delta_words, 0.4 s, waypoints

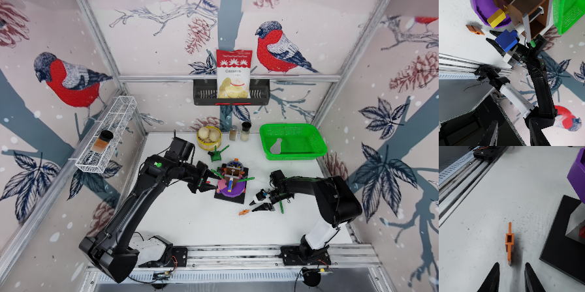R 171 854 330, -83 50 -24, -29 -3 96, 27. L -9 587 319, 79 61 4, 42 -60 69, 31. Camera 901, 0 76 65, 100 -1 0

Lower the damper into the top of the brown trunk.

R left 18 down 17 near 8 tipnear 1 cw 1 open 1 L right 0 tipaway 0 open 1
